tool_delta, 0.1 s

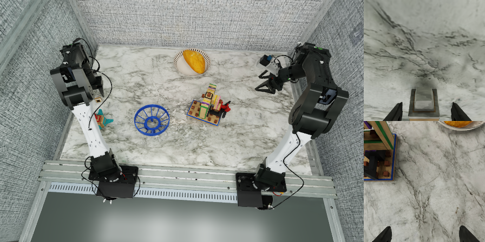R 342 693 548, -61 75 26, 39 0 92, 70. L -422 831 572, 7 97 -25, 97 -1 25, 51. Camera 865, 0 89 46, 100 0 0

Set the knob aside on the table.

R500500500500500500501 L497498511501496500501
